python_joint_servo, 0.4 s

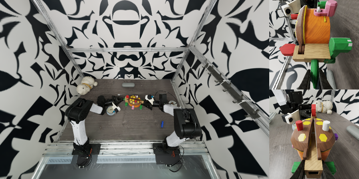R joints 1 95 42 9 -68 -42, 334 -139 125, 24 94 -26, 97 -25 1, 26. L joints -16 120 45 79 58 87, 379 51 119, 29 -96 -1, -1 0 -100, 13. Camera -54 -57 801, 63 -1 -78, -1 -100 1
right.servo_j([0.014, 1.664, 0.735, 0.161, -1.191, -0.740])
right.gripper.move(0.026)
left.servo_j([-0.274, 2.093, 0.778, 1.379, 1.014, 1.527])
left.gripper.move(0.013)

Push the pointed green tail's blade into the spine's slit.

right.servo_j([0.016, 1.665, 0.736, 0.159, -1.178, -0.731])
right.gripper.move(0.000)
left.servo_j([-0.258, 2.072, 0.761, 1.353, 1.026, 1.564])
left.gripper.move(0.034)
